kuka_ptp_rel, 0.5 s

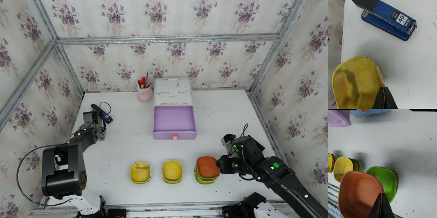R joints 27 43 42 -56 -9 26, 169 -189 151, 41 38 -83, 15 -92 -35, 3. L joints 9 93 52 -10 -11 19, 394 398 64, 56 28 -78, 0 -94 -33, 4. Camera -129 51 877, 64 -2 -77, -3 -100 0

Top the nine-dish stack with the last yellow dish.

R: GRIP(0.0)
L: PTP_REL {A1 5.23, A2 -10.50, A3 4.85, A4 -13.67, A5 11.95, A6 13.65}
L: GRIP(0.0)
